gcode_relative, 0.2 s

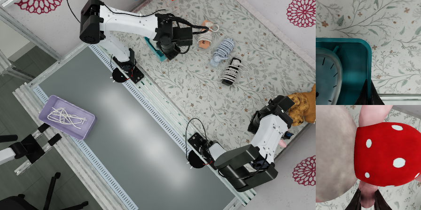R 239 -370 86, 10 -38 -92, -95 -30 2, 19. L 188 177 108, 23 4 -97, -8 -100 -6, 3. Camera -120 -74 864, 11 13 -99, 74 -67 0

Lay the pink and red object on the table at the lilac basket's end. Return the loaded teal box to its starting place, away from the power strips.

T1 G91 G1 X4.5 Y39.6 Z1.4 A0.1 B-0.1 C11.6 S0.0
T2 G91 G1 X0.6 Y47.9 Z7.2 A-0.2 B0.1 C6.7 S0.0
